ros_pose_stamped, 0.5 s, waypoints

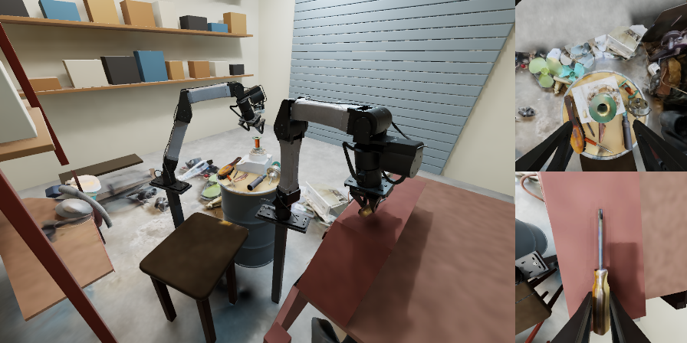R -92 -570 226, 18 -24 -95, -43 -89 14, 23. L 338 -20 240, 46 -13 -88, -22 -97 2, 86. Camera -638 -481 592, 79 36 -49, 42 -91 0
right_pose: {position: {x: -0.0923, y: -0.5701, z: 0.2261}, orientation: {x: 0.965, y: -0.212, z: 0.115, w: 0.100}}
right_gripper: {position: 0.0227}
left_pose: {position: {x: 0.3378, y: -0.0199, z: 0.2401}, orientation: {x: 0.963, y: -0.107, z: 0.244, w: 0.039}}
left_gripper: {position: 0.0856}

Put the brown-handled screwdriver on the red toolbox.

right_pose: {position: {x: -0.0930, y: -0.5727, z: 0.2254}, orientation: {x: 0.965, y: -0.209, z: 0.117, w: 0.105}}
right_gripper: {position: 0.0000}
left_pose: {position: {x: 0.3380, y: -0.0185, z: 0.2398}, orientation: {x: 0.963, y: -0.105, z: 0.245, w: 0.035}}
left_gripper: {position: 0.0852}
